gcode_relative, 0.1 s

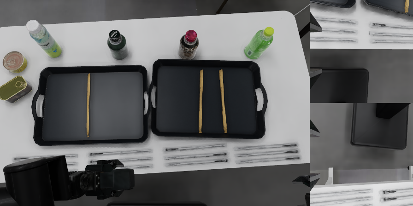R 236 -414 104, -2 31 -95, 100 8 0, 60. L 280 114 97, 3 -41 -91, -100 -6 -1, 60. Camera 300 3 869, 26 1 -96, 0 -100 -1

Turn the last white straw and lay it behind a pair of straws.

T1 G91 G1 X0.0 Y0.0 Z0.0 A0.0 B0.0 C0.0 S60.1
T2 G91 G1 X-5.5 Y12.9 Z0.8 A0.0 B0.0 C0.0 S60.4
